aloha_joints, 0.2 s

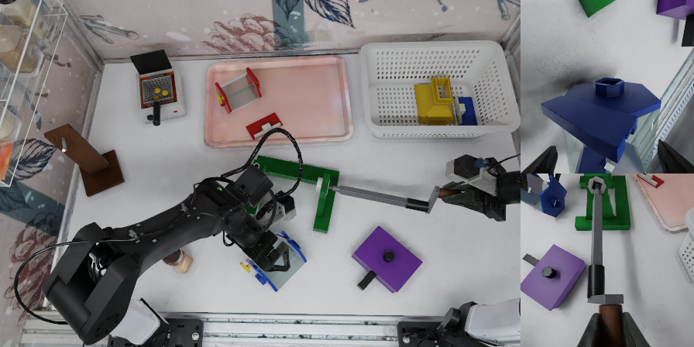R joints -25 91 67 -77 -44 -107, 263 -300 164, 17 70 -70, 97 -23 0, 21. L joints -39 95 54 -44 30 2, 162 55 64, -27 -44 -86, -61 -61 51, 90. Camera -11 7 905, 40 8 -91, 2 -100 -8
[-0.689, 1.651, 0.934, -0.767, 0.530, 0.026, 0.96, -0.440, 1.584, 1.169, -1.352, -0.775, -1.873, 0.22]

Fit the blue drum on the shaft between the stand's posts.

[-0.710, 1.665, 0.914, -0.687, 0.517, -0.004, 0.96, -0.440, 1.584, 1.169, -1.352, -0.775, -1.873, 0.11]
